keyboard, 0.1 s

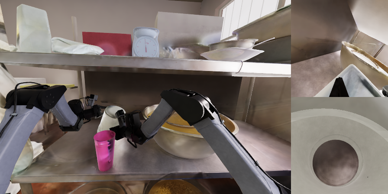R -163 315 583, -66 27 70, 73 0 68, 86. L -236 215 664, 84 -12 54, 42 -48 -77, 0. Camera 391, 0 19 98, 100 -3 0

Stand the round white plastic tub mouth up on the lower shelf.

R> x1 L> d1
